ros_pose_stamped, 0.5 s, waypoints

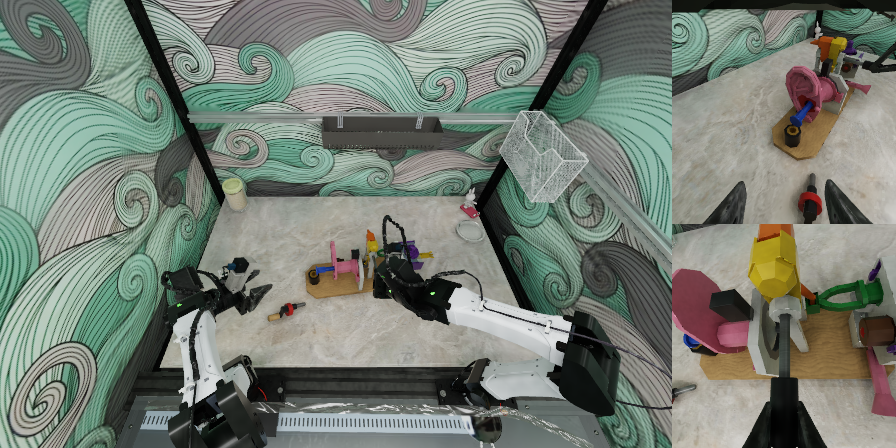R 268 -54 151, 67 29 -68, 15 -96 -26, 18. L 232 273 194, 66 -66 -36, -71 -71 0, 59. Camera -132 66 861, 65 1 -76, 1 -100 0
right_pose: {position: {x: 0.2681, y: -0.0543, z: 0.1510}, orientation: {x: -0.917, y: -0.022, z: -0.369, w: 0.148}}
right_gripper: {position: 0.0176}
left_pose: {position: {x: 0.2315, y: 0.2728, z: 0.1942}, orientation: {x: 0.761, y: -0.315, z: 0.524, w: 0.217}}
left_gripper: {position: 0.0589}

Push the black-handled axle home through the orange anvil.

right_pose: {position: {x: 0.2742, y: -0.0537, z: 0.1517}, orientation: {x: -0.917, y: -0.022, z: -0.369, w: 0.149}}
right_gripper: {position: 0.0000}
left_pose: {position: {x: 0.2312, y: 0.2729, z: 0.1948}, orientation: {x: 0.761, y: -0.315, z: 0.523, w: 0.218}}
left_gripper: {position: 0.0598}
